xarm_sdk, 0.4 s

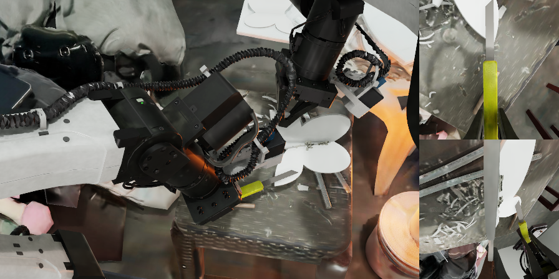R 286 -21 96, -37 27 -89, -93 -20 32, 0. L 164 52 57, 17 -26 -95, -82 -57 1, 17. Camera -59 -22 582, 51 19 -84, 20 -98 -10
right.set_servo_cartesian([286.2, -21.0, 95.7, 160.3, 18.6, -84.3])
right.set_gripper_position(0)
left.set_servo_cartesian([163.8, 51.8, 56.8, 179.6, -18.2, -55.4])
left.set_gripper_position(151)

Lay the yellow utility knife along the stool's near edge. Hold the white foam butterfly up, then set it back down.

right.set_servo_cartesian([286.2, -21.0, 96.0, 160.3, 18.6, -84.3])
left.set_servo_cartesian([163.2, 14.1, 52.7, 183.7, -24.3, -75.2])
left.set_gripper_position(0)
